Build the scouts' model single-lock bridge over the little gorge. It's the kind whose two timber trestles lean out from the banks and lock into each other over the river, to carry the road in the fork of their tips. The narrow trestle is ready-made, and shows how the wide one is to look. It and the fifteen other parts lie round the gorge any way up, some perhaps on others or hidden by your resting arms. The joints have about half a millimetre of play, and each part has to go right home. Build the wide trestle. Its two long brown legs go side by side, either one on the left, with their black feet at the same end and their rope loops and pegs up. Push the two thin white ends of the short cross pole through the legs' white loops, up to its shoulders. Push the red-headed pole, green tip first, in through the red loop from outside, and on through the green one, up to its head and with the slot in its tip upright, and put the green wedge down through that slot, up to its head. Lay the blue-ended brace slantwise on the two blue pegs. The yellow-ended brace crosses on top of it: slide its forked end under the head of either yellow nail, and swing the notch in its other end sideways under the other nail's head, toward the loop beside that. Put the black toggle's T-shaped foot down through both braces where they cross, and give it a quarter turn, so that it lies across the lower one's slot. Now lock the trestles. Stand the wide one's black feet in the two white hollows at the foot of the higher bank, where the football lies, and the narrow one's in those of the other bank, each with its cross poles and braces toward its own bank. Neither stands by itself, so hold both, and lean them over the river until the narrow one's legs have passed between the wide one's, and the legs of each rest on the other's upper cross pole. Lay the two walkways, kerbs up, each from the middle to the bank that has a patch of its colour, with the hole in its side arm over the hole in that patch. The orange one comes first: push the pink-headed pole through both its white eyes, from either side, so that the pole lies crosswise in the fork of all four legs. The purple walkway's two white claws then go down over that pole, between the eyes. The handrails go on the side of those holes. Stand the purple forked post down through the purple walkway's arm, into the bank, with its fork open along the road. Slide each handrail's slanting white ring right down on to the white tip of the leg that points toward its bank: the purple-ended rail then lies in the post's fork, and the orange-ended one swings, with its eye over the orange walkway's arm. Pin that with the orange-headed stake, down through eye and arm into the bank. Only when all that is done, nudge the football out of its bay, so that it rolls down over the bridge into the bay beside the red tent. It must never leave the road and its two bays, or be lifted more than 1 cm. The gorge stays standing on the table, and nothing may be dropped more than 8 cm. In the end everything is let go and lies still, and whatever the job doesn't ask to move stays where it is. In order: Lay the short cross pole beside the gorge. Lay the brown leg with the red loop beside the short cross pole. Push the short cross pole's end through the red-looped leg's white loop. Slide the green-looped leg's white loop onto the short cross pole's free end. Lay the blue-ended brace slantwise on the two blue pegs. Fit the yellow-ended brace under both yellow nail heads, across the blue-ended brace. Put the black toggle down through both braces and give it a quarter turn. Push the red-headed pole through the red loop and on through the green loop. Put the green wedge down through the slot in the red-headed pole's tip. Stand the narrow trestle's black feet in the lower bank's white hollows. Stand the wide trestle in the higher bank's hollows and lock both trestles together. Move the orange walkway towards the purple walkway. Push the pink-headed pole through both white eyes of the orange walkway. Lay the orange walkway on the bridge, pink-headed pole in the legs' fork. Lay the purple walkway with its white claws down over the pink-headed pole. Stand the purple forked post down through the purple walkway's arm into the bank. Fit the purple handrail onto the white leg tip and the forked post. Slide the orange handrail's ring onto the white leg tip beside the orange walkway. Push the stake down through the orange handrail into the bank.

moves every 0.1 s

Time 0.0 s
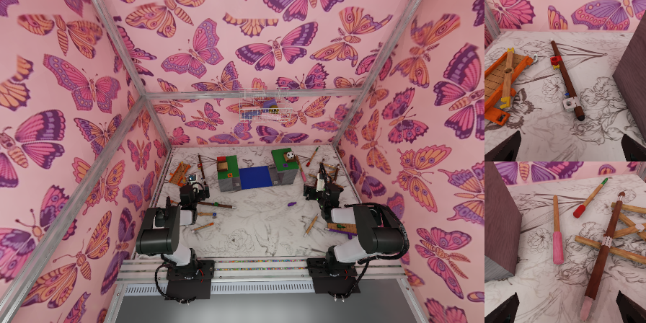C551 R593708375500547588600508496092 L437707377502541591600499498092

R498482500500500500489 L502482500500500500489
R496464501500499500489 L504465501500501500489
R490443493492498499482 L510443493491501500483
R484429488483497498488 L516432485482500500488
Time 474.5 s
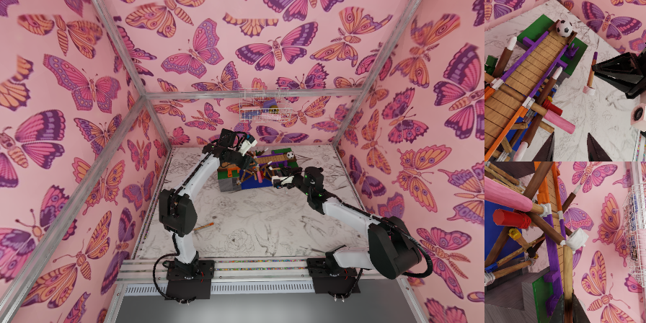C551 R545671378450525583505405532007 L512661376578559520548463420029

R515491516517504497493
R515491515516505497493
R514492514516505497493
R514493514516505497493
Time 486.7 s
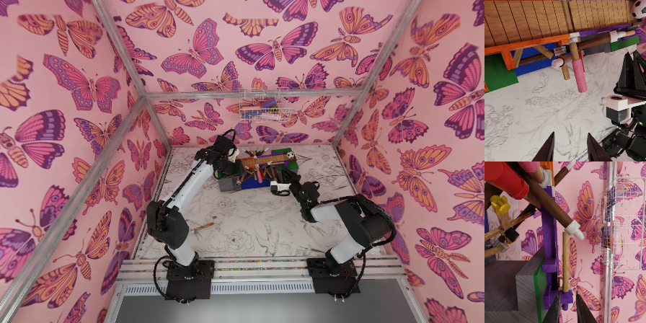C551 R548677381462498592499400497015 L497668364557578525582444488029

L463530467471459511505
L461531465472459512505
L460532463474458513500
L458533462475457514500
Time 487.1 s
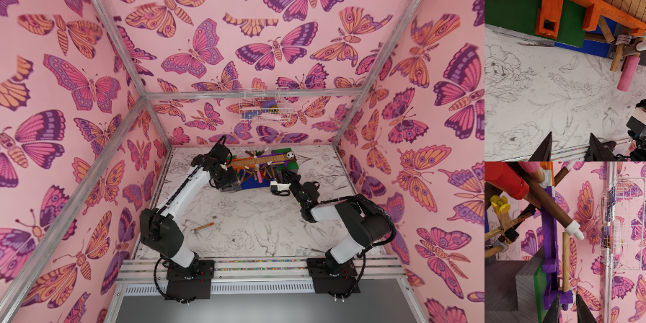C551 R548677381462498592499400497015 L487675355540589523582454534034

L456534461477456515500
L454535460478456516500
L453536459480455518500
L451536458482455519500
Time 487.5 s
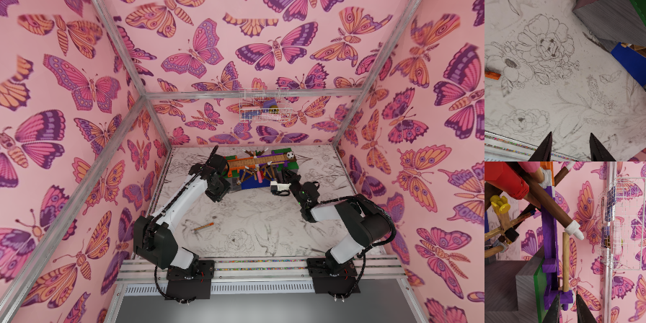C551 R548677381462498592499400497015 L476685345521596518564473572034

L448538458484454521500
L445540458486453522500
L444542458489455523500
L445543459491457523500
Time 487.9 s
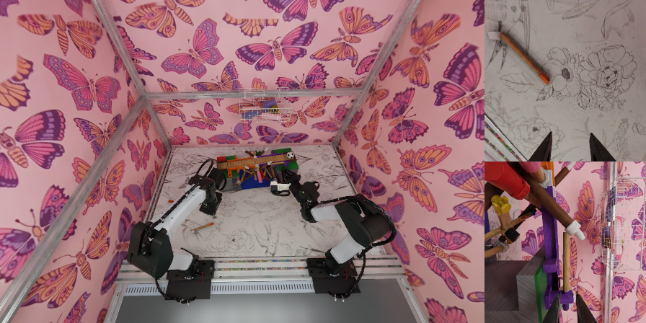C551 R548678381462498592499400497015 L462697334498600509531492595034

L451541464494462522500
L456538471496467520500
L465532478498475517500
L471526482498481514500
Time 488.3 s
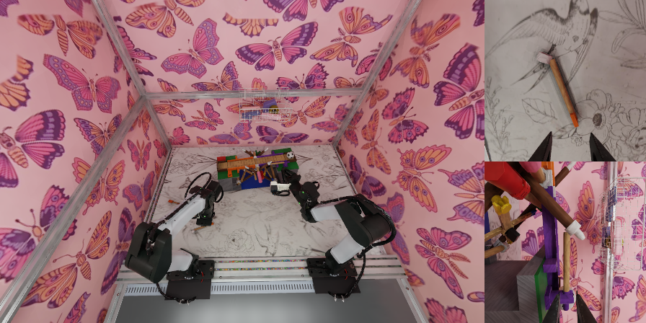C551 R548678381462498592499400498015 L452709327482598503502497600034

L480516487498488511500
L485508490498493509500
L488504491497496507500
L488503489495498507500
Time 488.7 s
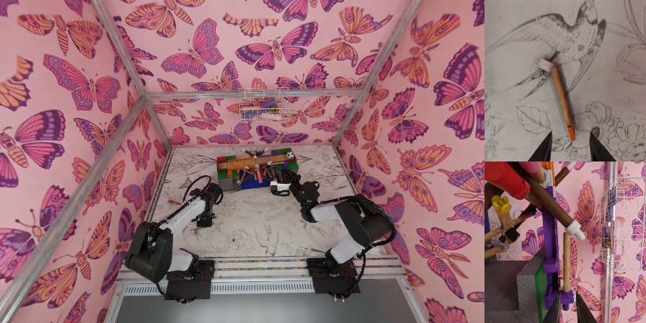C551 R548678381462498592499400498015 L450711327479598505494493600034

L488503487494499507500
L488503486493499507500
L489503486493500506500
L492503488494500505500
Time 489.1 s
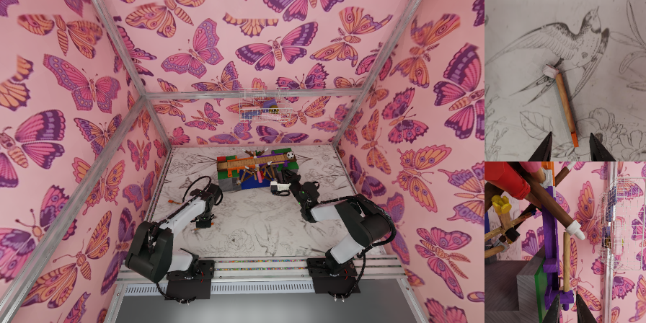C551 R548678381462498592499400498015 L448712326475597503494495600034

L495502492495500503500
L497501496497500502500
hold
hold
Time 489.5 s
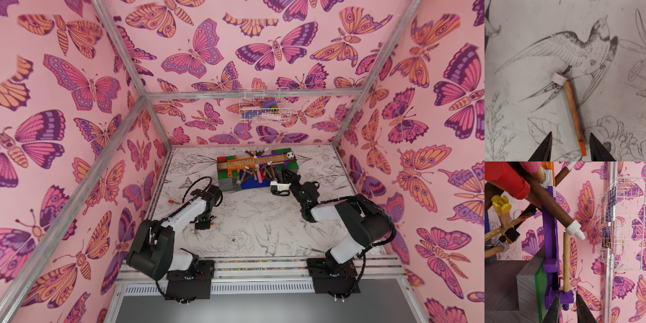C551 R548678381462498592499400498015 L447712324473596499494499600034

hold
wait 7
L498507501499500500500
L495513501497500501500
L495513501
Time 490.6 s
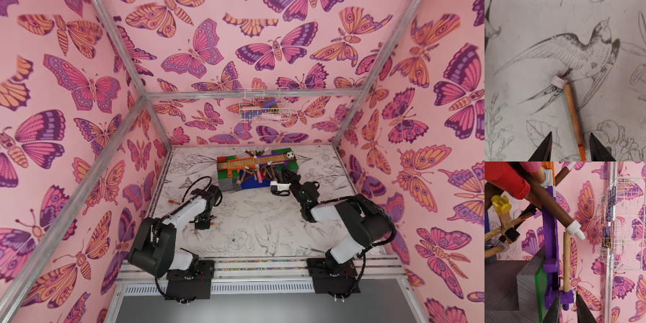C551 R548678381462498592499400498015 L446714324472596497492501600034

L495516500
L496515500
L496515500
L497514501
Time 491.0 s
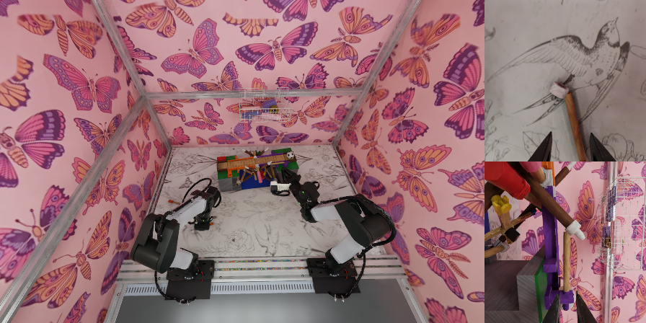C551 R548678381462498592499400498015 L444718324472596496492502600034

L498511502
L498511502
L497511502
L497512501501502500500
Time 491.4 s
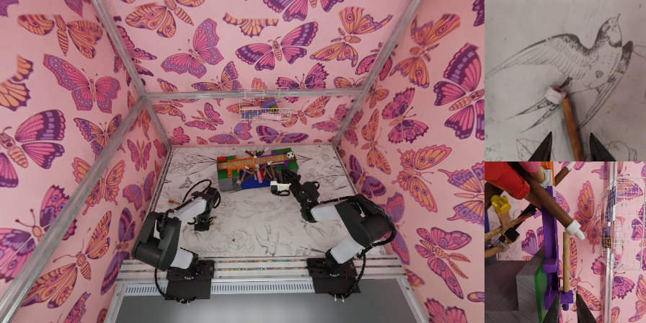C551 R548678381462498592499400497015 L444720324472596496492502600034

L497510501
L498507501
L499504501
L499504500
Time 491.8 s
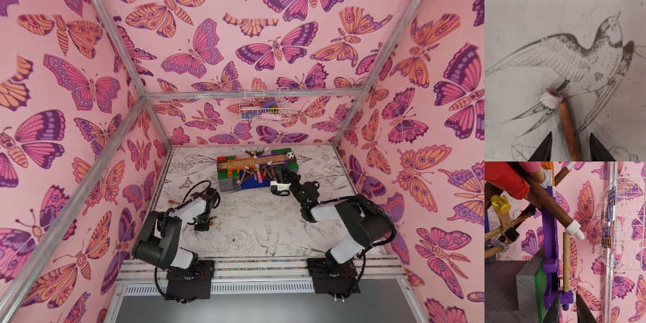C551 R548678381462498592499400497015 L444721325472596497492501600034

L499503499
L499503499
hold
L500501500500501501465
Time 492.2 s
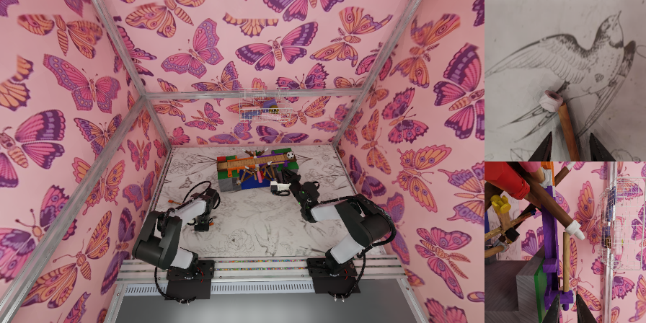C551 R548678381462498592499400497015 L443722324472596497494501600024

L500500499500500500465
L500500499500500500486
L500500499500500500493
L501500500501500500493
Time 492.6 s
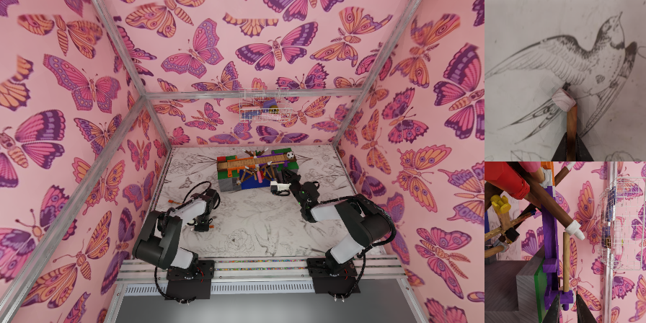C551 R548678381462498592499400497015 L443722324472596497494501600007

L501499500501500500493
L501492503502500499493
L502484507503500499493
L502476506503500499493
L502469504
L500469499500500500493
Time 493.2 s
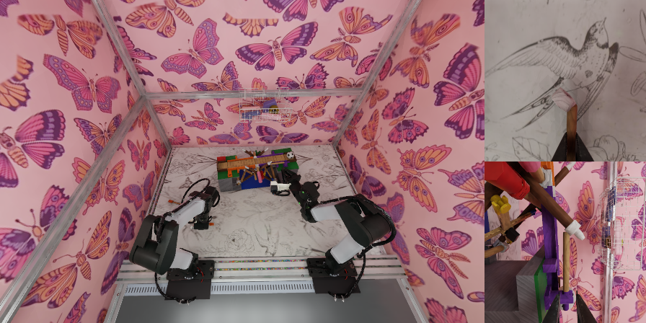C551 R548678381462498592499400497015 L444717326473596500494498600007

L498472493497500501493
L498481493496500501493
L498488494497500501493
L499492497
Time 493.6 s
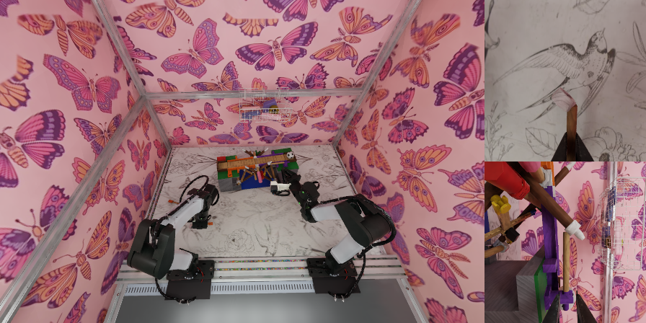C551 R548678381462498592499400497015 L443713324472596498494501600007

L500493499
L500493501
L501493502
L501494502
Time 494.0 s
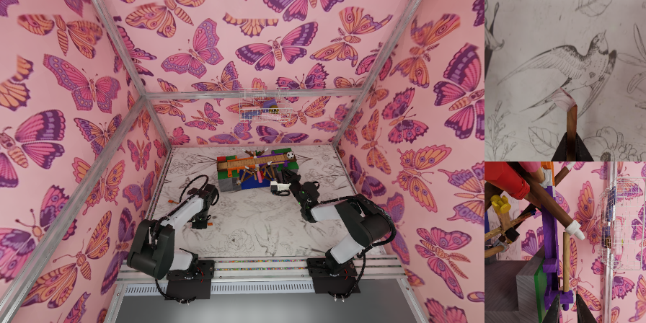C551 R548678381462498592499400497015 L443712324472596497494501600007

L501496501
hold
hold
hold
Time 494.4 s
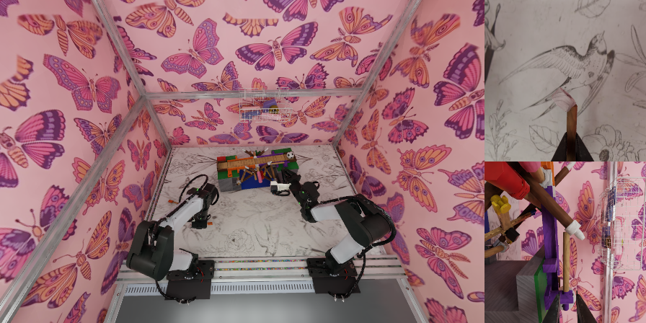C551 R548678381462498592499400497015 L443711324472596497494501600007

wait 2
R498497495495498506500 L504494510503508499493
R495495490491495512500 L509487518505516498493
R492488489483492522507 L513481528507528498493
R489481488478489529507 L514479533508536498493
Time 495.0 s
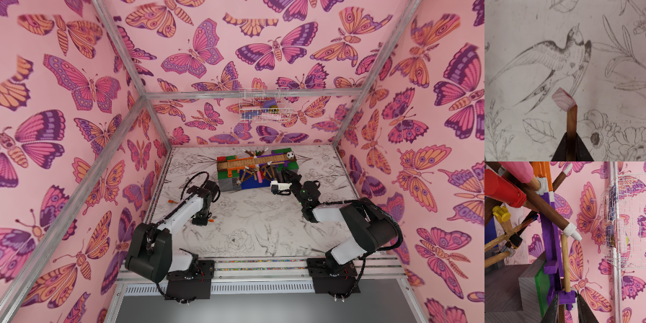C551 R547676380459502591509401506019 L446707329474596506509496599007

R485484489471488534509 L514480536509541500493
R482493489465487535505 L515480539510545501493
R479503489459487534507 L517479542512547503493
R478507488455488534500 L519478545514548505493
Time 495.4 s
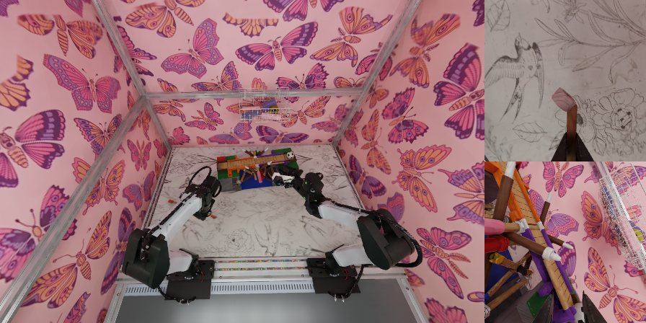C551 R542670379448511584537414535028 L450701337480595523549490587007

R477507489453490533500 L520477546516548507493
R477507489452492532500 L521476547517547509493
R478503490451494531500 L521477547518546511493
R478500490450496530500 L522478547519546513493
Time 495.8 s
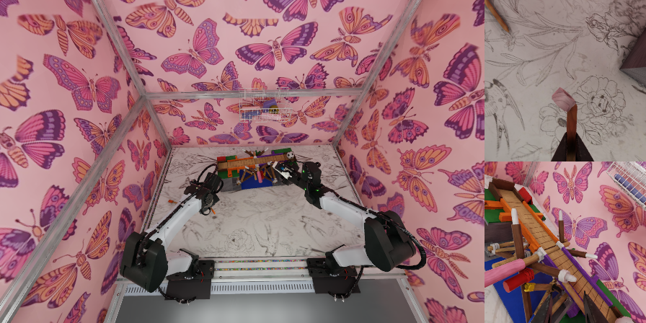C551 R536667379436525573555449566029 L455697346487591539582488555007

R475499490449497529500 L523475548521545515493
R473501489448497528500 L524471548523544516493
R472503489447498526500 L524469547525543518493
R472502490448499524500 L524468547526541520493
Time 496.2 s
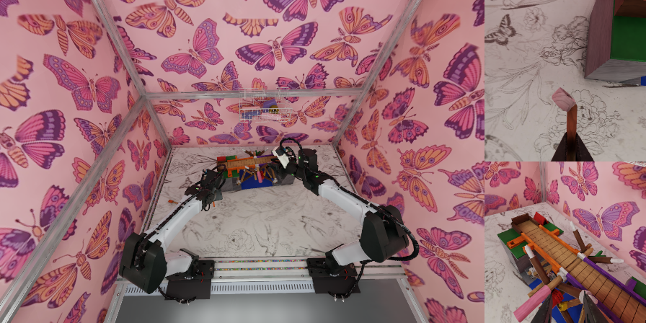C551 R529662381428535560563496578029 L460691356495582556599497514007

R474502492452501521500 L524470545526540522493
R476502492456501518500 L525472545526538524493
R479504490463501514500 L525469543528536525493
R483504491469500512500 L526467542529535526493
